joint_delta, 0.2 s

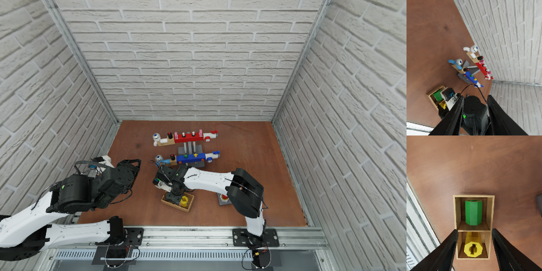R joints 66 108 80 -48 0 -6, 167 66 75, 9 23 -97, 95 -32 1, 56. L joints -67 51 73 -72 -46 -108, 179 184 326, 84 -14 -53, 42 -46 79, 38. Camera -140 -73 889, 64 1 -77, 1 -100 0

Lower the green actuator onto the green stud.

R500500500501500500499 L500500500500500500501
